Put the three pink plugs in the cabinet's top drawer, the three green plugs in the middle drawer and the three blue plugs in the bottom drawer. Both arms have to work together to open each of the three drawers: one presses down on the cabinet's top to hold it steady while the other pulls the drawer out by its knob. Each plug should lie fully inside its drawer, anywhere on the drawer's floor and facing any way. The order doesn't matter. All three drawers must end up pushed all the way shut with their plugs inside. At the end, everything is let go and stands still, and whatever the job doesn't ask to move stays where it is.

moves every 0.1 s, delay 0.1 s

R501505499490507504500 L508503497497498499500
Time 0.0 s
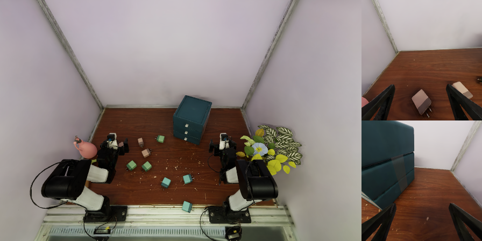C551 R560694375504526597600490498099 L403693376496525597600503503100

R503511497481514509500 L517505494493495498500
R496486504480518512500 L540499492493498498500
R492465511482521514500 L554490491494499498500
R486454514482519514500 L564484492495502498500
R484455514481517513500 L565483492495502498500
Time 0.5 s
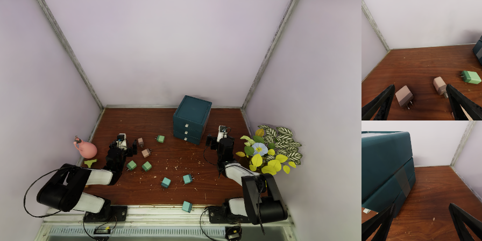C551 R555683380510537592599501488099 L421692373502530595600503497100

R483459513479512510500 L565486492494503499500
R481458513479508508500 L566489491493503500500
R472458517479497503500 L567488491493505500500
R462457521480487501500 L568489491493506500500
R460460527485477495500 L569491490492507501500
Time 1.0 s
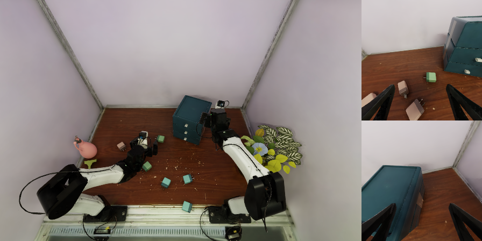C551 R544656393511551585598511481099 L454684370517533593598500482100

R462465532489470490500 L570491489492508501500
R467481534495467486460 L574490488491511501460
R470491537501466486460 L577490487491513501460
R482510525502476490460 L573490491492513500465
R490519516502485494460 L567490495493513500486
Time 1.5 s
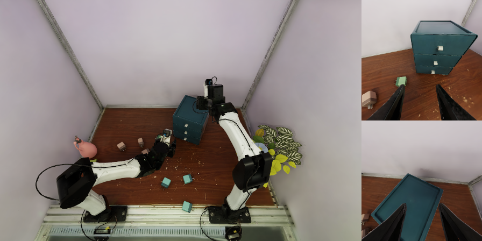C551 R531643408489556582599501513055 L487677366534539586593496465057

R494512506502493497460 L542492510497506500493
R498504503501498499469 L522491522500501500500
R500497504502500500484 L508496518
R500496504 L502498511
R500496504 L499499506
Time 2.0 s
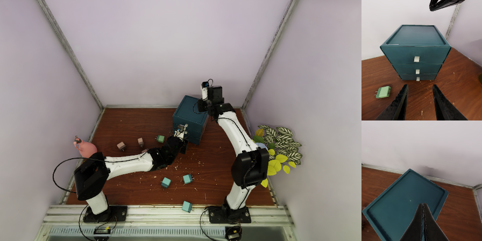C551 R529648409485558580598497521000 L502673369540540582591494459047

R500496504 L500498504
R500496504 L500498504
R500496504 L500498504
R500496504 L500498504
R500497503 L501499503
R500498502
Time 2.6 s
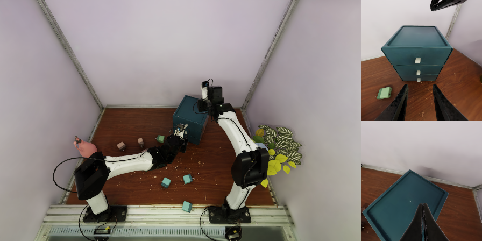C551 R529648410484557581598497521000 L502673371540540582591494459047

hold
hold
hold
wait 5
R501512504498501500500 L504502510500502500500
R502525508497502500500 L507504521501503501500
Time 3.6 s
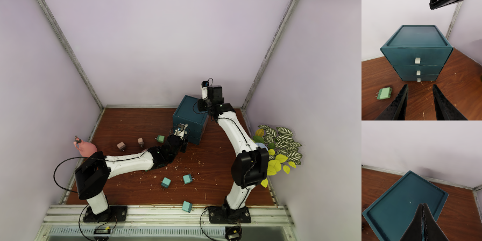C551 R529647410484556581598497521000 L502673371540541582591495458047

R501537510495502499500 L508508531500503502500
R501545508494502499500 L509510534499502503500
R501537503495501499500 L511506531
R501525499 L511502527
R501515499 L509501519499501501489
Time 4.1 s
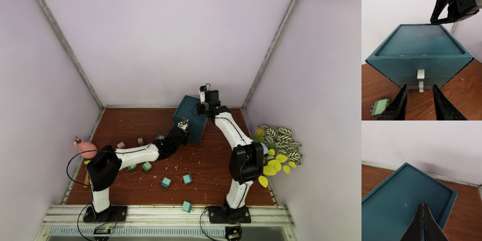C551 R529660413485561578598497521000 L505676384539542582591497458047

R501512499 L507501514499500500489
R501514499 L504499506500499499494
R501515498 L501498501501498499500
R501516497
R502521495
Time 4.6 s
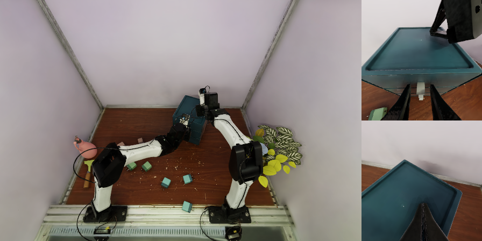C551 R529663414485559579598497521000 L507675389540542582591496458036

R502521492495501499500 L499499499500499499464
R503521488492501499500 L499499499500499499464
R503521487491501498500 L500499499500499499485
R503521487491501498500 L499499499500499499486
R503521487491501498500 L499499500501499499486
R503522487491501498500 L498498500501498499486
R503521487491501498500 L495496493501497497490
R503521487491501498500 L490493485502495495490
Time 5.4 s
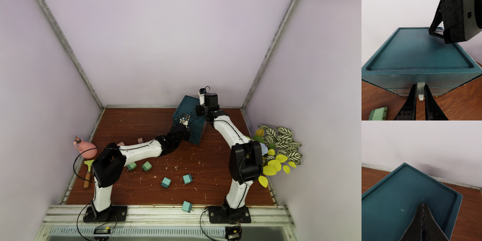C551 R529663415485556581598497520000 L507675389539542582591496458015

R504521487492501499500 L482494472502494495490
R504521487492501499500 L476495460501494495490
R503520489492500498500 L473496454500495496490
R502519492492500498500 L472497453499495496490
R501519493493500498500 L471501452498494497490
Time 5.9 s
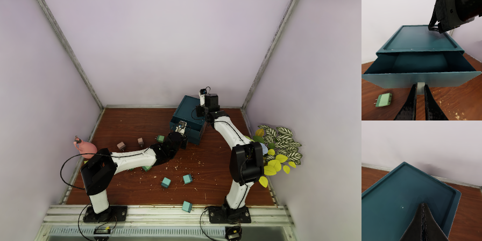C551 R529663414485556581598497520000 L502675375539540583591497459015

R501518493493500499500 L469504452497494499490
R502518494493500499500 L470505453497495499490
R502518494493500499500 L471505455498495499490
R501518494493500498500 L476504465498496499490
R501518494493500498500 L481504475498497499490
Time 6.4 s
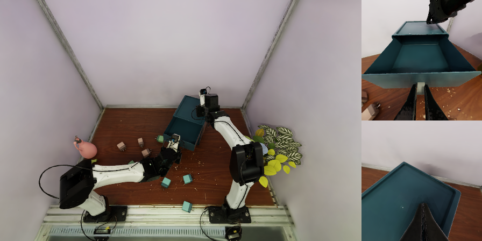C551 R529663414485556581598497520000 L494675355539540583591497459015

R501518494493500498500 L489503489498498499490
R502518494493500498500 L495502496498500499490
R502518494493500498500 L496502498
R502518494493500498500 L496502498
R502521492492500498500 L496503497498500500532
R502523490490500498500 L494504497498499500532
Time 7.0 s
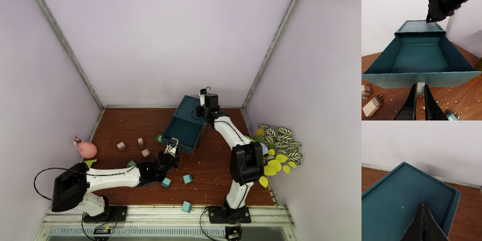C551 R529663414485556581598497520000 L492675351539540583591497459017

R503510487489500497500 L489505484496500502525
R504496484487500497500 L485507471495502504500
R524483490489504498500 L474515465490515509500
R543471501494509499500 L467523465484526512500
R550464512501510500500 L456531477480533514500
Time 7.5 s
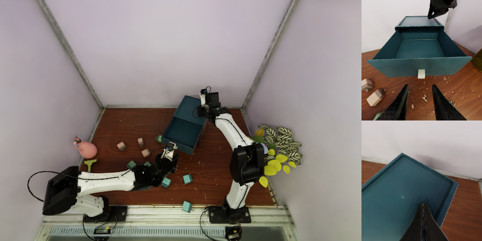C551 R532663409489568573598497518000 L488676345542545579589496455045

R548455522508510501500 L451536486478537516500
R524452524514505502500 L451540493478538518500
R504448526519501502500 L453541495479539518500
R495448526521499502500 L454541497480538518514
R493448526521498502500 L454537500481537517514
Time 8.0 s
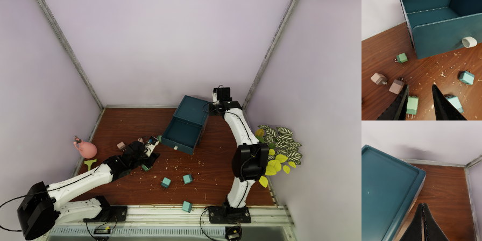C551 R549663408499576565600496506000 L463687352548569554576497436048

R493448526521498503500 L457531509483534516507
R493448526521498503500 L459527515485532515500
R493448527521498503500 L469525517489525511500
R493447527521498503500 L477525517493519509500
R493451526520498502500 L495526505495512503500
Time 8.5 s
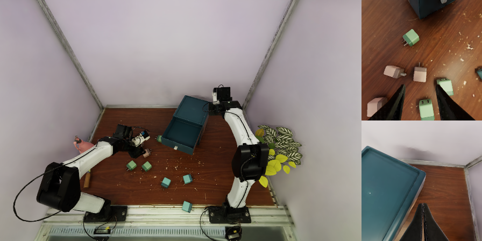C551 R548661409499575567600496506000 L443700365539588528561498420058

R494461522518499502500 L506527499496507499500
R495472518514499502500 L510517495497505497500
R497479514511499501500 L508511494498504497500
R498482511509499501500 L507505493498504497500
R499486508507499501500 L506504492498504497500
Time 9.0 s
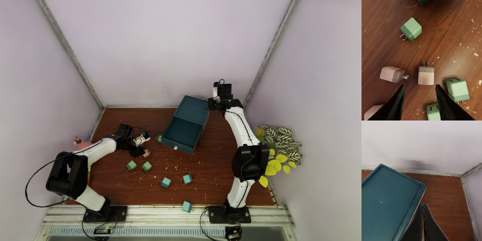C551 R547654413497567574600497507000 L442707368537589525558499418058

R499489505505500501500 L506504490497504497500
R500493502503500500500 L506505489496504497500
R501496500 L506504490496504497500
R501498499 L505503492497503497500
R501499498 L503503493497502498500
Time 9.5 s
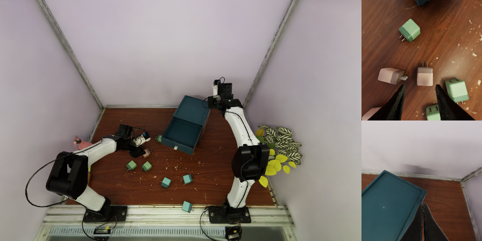C551 R547651415496563578600497507000 L442708367539589524556497417058

R501499498 L502502494
R501499498 L501501497
R501499498
R501499498
hold
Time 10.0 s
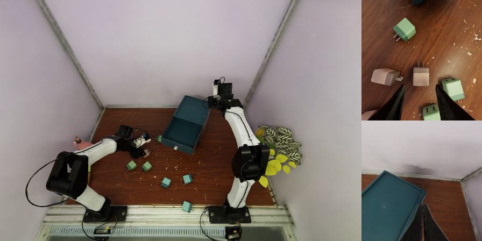C551 R547650415496562578600497507000 L443708366541589521555495416058

R501502499
R501503499
R501503499
R500503499 L504508507502499500500
R500503499 L510517513504499500500
R500503499 L511526513503499500500
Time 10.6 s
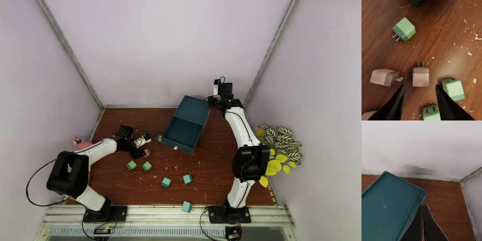C551 R547650415496562578600497507000 L444710366541589521554494416058

R500503499 L509528513503498500500
R500503499 L504522511503497500500
R500502499 L502517510503497500500
R500502499 L501507508503498500500
L499500507503498500500
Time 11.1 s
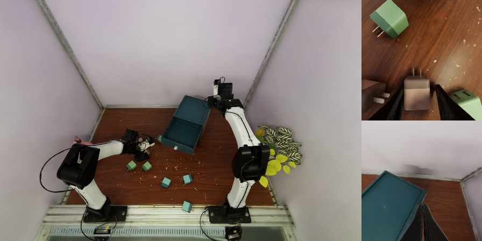C551 R547650415496562578600497507000 L447721366542589518553493415058

L498497506502498500500
L498497505
L498497505502498501460
L498497505502498501460
L498497505502498501460
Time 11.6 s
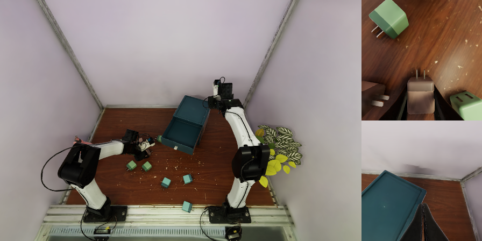C551 R547650415496563578600497507000 L447721367542589519553493415040

L498497505502498500460
L499497505502498500460
L499498501500499500490
L499499497499500501490
L495486489496501501490
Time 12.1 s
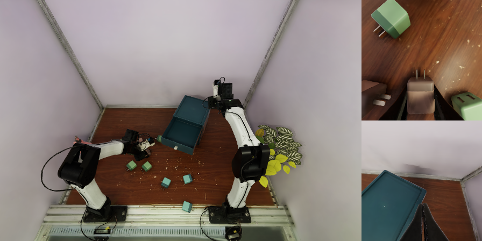C551 R547650415496563578600497507000 L447721367541589520553494416040

L491472482494502501490
L489446480494501500490
L490423484496501498490
L497410492498498497490
L505410493497497496490
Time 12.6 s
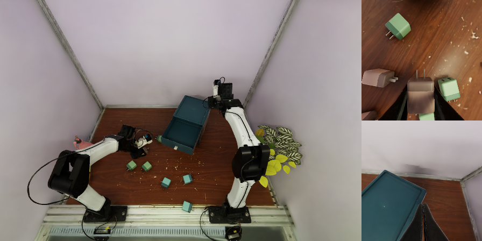C551 R547650415496563578600497507000 L445705364540590518554492416041

L514421496496495497490
L519429499495493498490
L531434503498493497490
L539437508499492496490
L550448511500492495490
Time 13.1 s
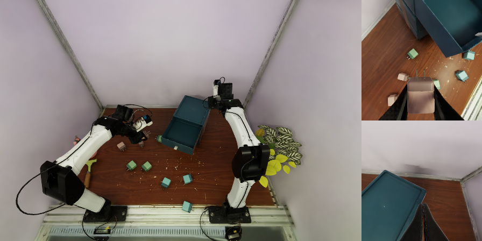C551 R547650415496563578600497507000 L453670369544586526558495419041

L557454514501491494490
L567461515505491492490
L574463518508490490490
L580474516509491489490
L584480517510492488490
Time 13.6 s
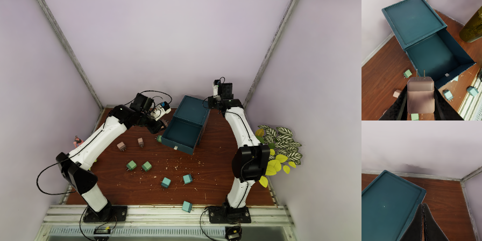C551 R547650415496563578600497507000 L481652373550579534561495421041

L574505512507493491490
L565524509505495494490
L540531508501497499490
L522532510498500504490
L509519510498500503490
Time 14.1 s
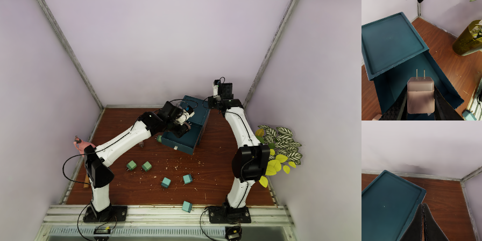C551 R547650415496563578600497507000 L508659372554576536561494421041

L503505509
L500494507
L499490507503499499490
L499491507503499499490
L499493506
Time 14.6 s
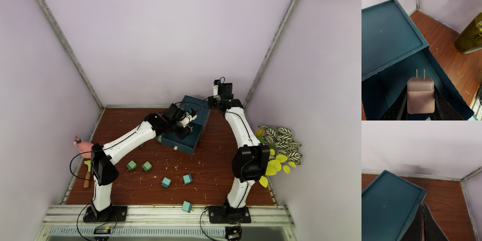C551 R547650415496563578600497507000 L510664372552578534561494421041

L499495506
L499497505
L499498504
L500500502
L501502500
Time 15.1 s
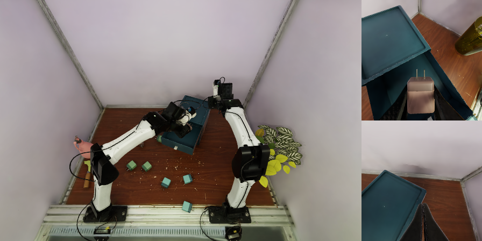C551 R547650415496563578600497507000 L509662374553577536562494421041

L501502500
L501502500
L501502500
L501502500
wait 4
L502503501
L504505502501501499490
L501507500500500500490
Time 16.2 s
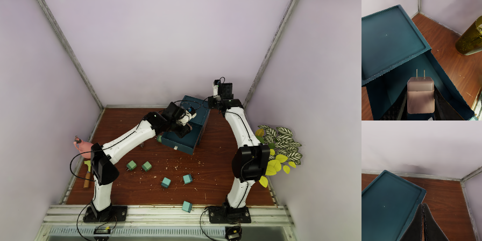C551 R547650415496563578600497507000 L509662374552577536561495421041

L497509497498500502490
L496525497494499508490
L497540498490499514490
L501551501488499517490
L503553502487500518490
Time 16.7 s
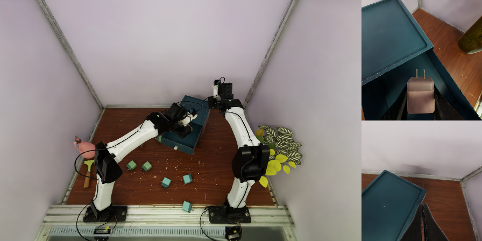C551 R547650415496563578600497507000 L510669376548581534562496422041

L503539499490500513490
L503524498492501508490
L501507495496501503490
L502497496498501500490
L500499494
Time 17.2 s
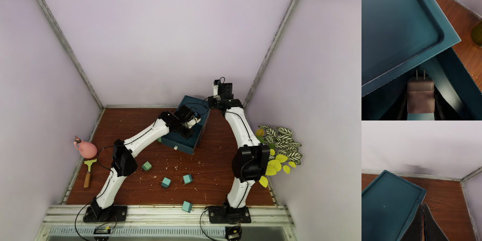C551 R547650415496563578600497507000 L513681379539588527563496422041

L500499494
L502499495499501500514
L503499496500501499511
L502485496503501494510
L502471496506501489500
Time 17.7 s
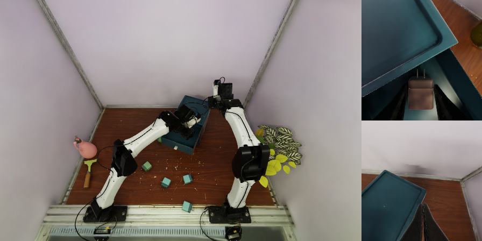C551 R547650415496563578600497507000 L514680380539588528563496422051

L496458490508501487500
L493441487510502484500
R501501500 L489439484509501485500
R502502499499501499500 L485444484506501487500
R491503496497501497500 L466455486498499493500
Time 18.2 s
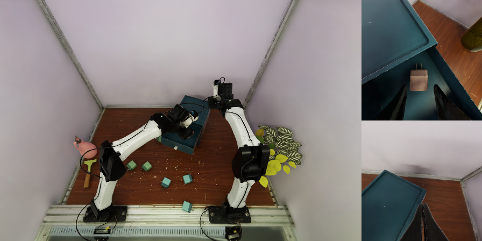C551 R547651415496563578600497507000 L511670376549581533561495421051

R479504492496502495500 L448465489491496498500
R456503487495499492500 L430471496487494500500
R440499485496498491500 L421470498487493500500
R432497485497497492500 L420468497488492497500
R431501486497497492500 L422468495489492496500
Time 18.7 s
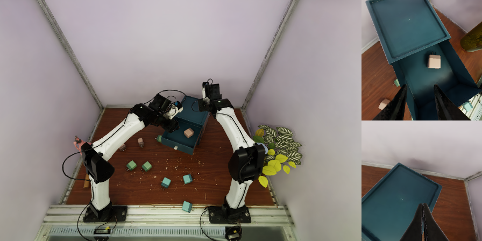C551 R530650409496566575599490513000 L489660379548582530569487428051

R433512487496498492500 L425471493489492495500
R434520486495499492500 L427475494490492495500
R434523483495499493500 L427482493490491495500
R433522482496499494500 L427486493491490495500
R434522481497500496500 L427491493494489495500
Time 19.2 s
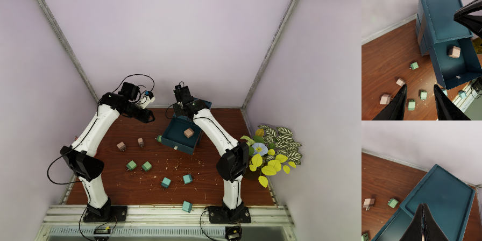C551 R497651401492567574595483525000 L456653385545584529580476445051

R434525480497500497500 L428493494496488496500
R435532478496501498500 L428498496501486497500
R435536477495502499500 L429503499504484498500
R437542476495503501540 L429515498506479500500
R438547475494504503540 L428519500508475503500
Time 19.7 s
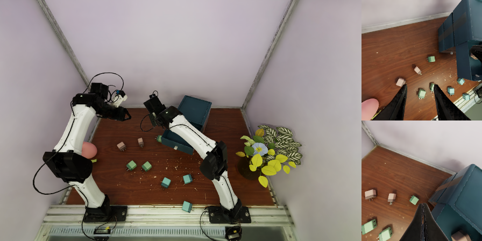C551 R467657389487569571593484533007 L422657388539585536590473467051

R439553476493504507538 L434527496511474506500
R436555479493504511514 L439530495514473508500
R442566483492504511507 L448536490515473510500
R445573486491504511500 L454538490517473511500
R458579498492504509500 L467542487517475513500
